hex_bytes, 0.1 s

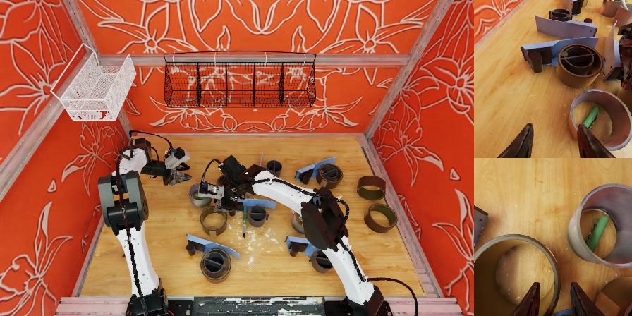R -74 838 465, -57 82 -2, -2 1 100, 32. L -191 792 583, 82 53 22, 26 0 -97, 45. Camera 894, 0 77 64, 100 0 0

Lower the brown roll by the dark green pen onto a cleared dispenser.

8017FD82B8097FE801A9D800800800800800800817
